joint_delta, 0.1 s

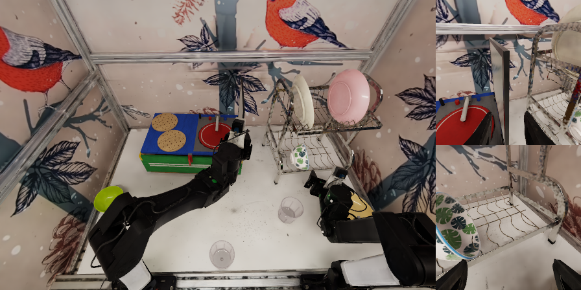R joints -2 86 11 62 18 8, 350 -365 111, 91 -33 -24, -36 -93 -7, 90. L joints -47 98 66 33 -29 1, 418 -18 311, 95 -30 1, -30 -95 -1, 35. Camera -48 61 797, 64 0 -77, -1 -100 -1

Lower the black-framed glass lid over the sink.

L514524534487519499499
